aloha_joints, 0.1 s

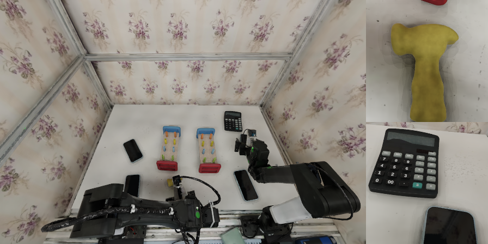R joints 5 90 20 48 14 -3, 381 -307 92, 92 -15 -37, -10 -99 13, 93. L joints -88 95 59 -63 -34 -106, 103 62 85, 56 14 -81, 25 -97 0, 72. Camera -56 57 793, 63 -2 -77, -2 -100 1
[-1.542, 1.659, 1.035, -1.097, -0.600, -1.844, 0.78, 0.085, 1.577, 0.347, 0.833, 0.239, -0.052, 1.00]

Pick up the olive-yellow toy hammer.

[-1.542, 1.659, 1.038, -1.101, -0.600, -1.844, 0.77, 0.085, 1.577, 0.347, 0.833, 0.239, -0.052, 1.00]
